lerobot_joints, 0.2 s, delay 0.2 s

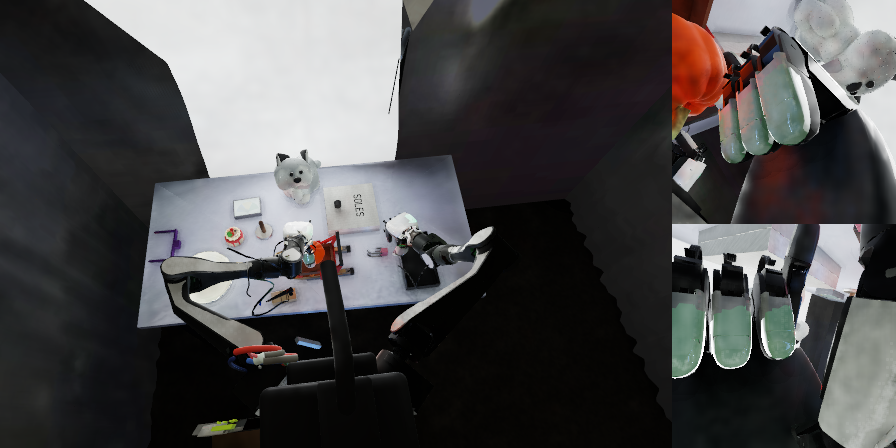R joints -67 -47 52 -160 -40 118, 387 -237 45, -14 55 -82, -97 -26 -1, 34, tips 30 96 69, 35 40 76, 15 70 -3, 30 67 -19, 44 66 -31. L joints 15 -71 32 75 71 -38, 357 56 121, -7 -18 -98, 100 3 -8, 72, tips 4 -122 87, 3 -25 91, 16 -80 19, 36 -79 13, 54 -79 7. Camera -182 -5 1281, 48 -3 -88, -9 -100 -1
{"right_j1.pos": -67.2, "right_j2.pos": -46.7, "right_j3.pos": 51.7, "right_j4.pos": -160.3, "right_j5.pos": -39.8, "right_j6.pos": 118.1, "right_grip.pos": 35, "right_thumb_x.pos": 30.2, "right_thumb_y.pos": 96.3, "right_thumb_z.pos": 68.8, "right_index_x.pos": 34.8, "right_index_y.pos": 39.7, "right_index_z.pos": 76.1, "right_middle_x.pos": 14.7, "right_middle_y.pos": 69.7, "right_middle_z.pos": -3.3, "right_ring_x.pos": 29.8, "right_ring_y.pos": 66.9, "right_ring_z.pos": -18.7, "right_little_x.pos": 44.0, "right_little_y.pos": 66.2, "right_little_z.pos": -31.4, "left_j1.pos": 15.2, "left_j2.pos": -70.7, "left_j3.pos": 32.3, "left_j4.pos": 75.3, "left_j5.pos": 70.7, "left_j6.pos": -37.8, "left_grip.pos": 73, "left_thumb_x.pos": 4.4, "left_thumb_y.pos": -122.4, "left_thumb_z.pos": 86.8, "left_index_x.pos": 3.2, "left_index_y.pos": -25.5, "left_index_z.pos": 91.4, "left_middle_x.pos": 16.0, "left_middle_y.pos": -79.5, "left_middle_z.pos": 19.4, "left_ring_x.pos": 36.0, "left_ring_y.pos": -78.9, "left_ring_z.pos": 13.2, "left_little_x.pos": 54.0, "left_little_y.pos": -79.5, "left_little_z.pos": 7.3}

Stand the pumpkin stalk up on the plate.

{"right_j1.pos": -67.2, "right_j2.pos": -46.7, "right_j3.pos": 51.7, "right_j4.pos": -160.3, "right_j5.pos": -39.8, "right_j6.pos": 118.1, "right_grip.pos": 41, "right_thumb_x.pos": 30.3, "right_thumb_y.pos": 95.8, "right_thumb_z.pos": 68.7, "right_index_x.pos": 34.8, "right_index_y.pos": 40.6, "right_index_z.pos": 75.9, "right_middle_x.pos": 14.7, "right_middle_y.pos": 69.7, "right_middle_z.pos": -3.3, "right_ring_x.pos": 29.8, "right_ring_y.pos": 66.9, "right_ring_z.pos": -18.7, "right_little_x.pos": 44.0, "right_little_y.pos": 66.2, "right_little_z.pos": -31.4, "left_j1.pos": 17.8, "left_j2.pos": -55.9, "left_j3.pos": 28.0, "left_j4.pos": 76.7, "left_j5.pos": 62.0, "left_j6.pos": -37.9, "left_grip.pos": 44, "left_thumb_x.pos": 4.2, "left_thumb_y.pos": -123.2, "left_thumb_z.pos": 86.7, "left_index_x.pos": 3.2, "left_index_y.pos": -25.4, "left_index_z.pos": 91.4, "left_middle_x.pos": 16.0, "left_middle_y.pos": -79.5, "left_middle_z.pos": 19.4, "left_ring_x.pos": 36.0, "left_ring_y.pos": -78.9, "left_ring_z.pos": 13.2, "left_little_x.pos": 54.0, "left_little_y.pos": -79.5, "left_little_z.pos": 7.3}
